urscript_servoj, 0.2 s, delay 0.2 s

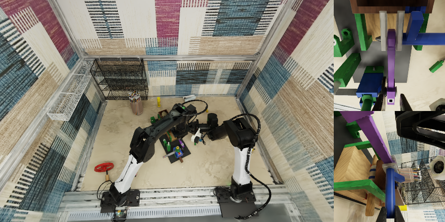R joints 11 124 52 53 -72 -99, 383 -70 86, 11 99 -11, 18 8 98, 11. L joints -48 132 127 -86 3 -71, 297 -28 119, -5 -3 -100, 40 -92 1, 20. Camera -111 61 889, 62 -2 -78, -3 -100 0
servoj([0.1910, 2.1584, 0.9133, 0.9198, -1.2622, -1.7232]) # right
rq_move(226) # right
servoj([-0.8329, 2.2993, 2.2229, -1.4950, 0.0535, -1.2321]) # left
rq_move(201) # left

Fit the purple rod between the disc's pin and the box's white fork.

servoj([0.1932, 2.1613, 0.9151, 0.9089, -1.2641, -1.7246]) # right
rq_move(255) # right
servoj([-0.8319, 2.2971, 2.2389, -1.5102, 0.0416, -1.2311]) # left
rq_move(200) # left
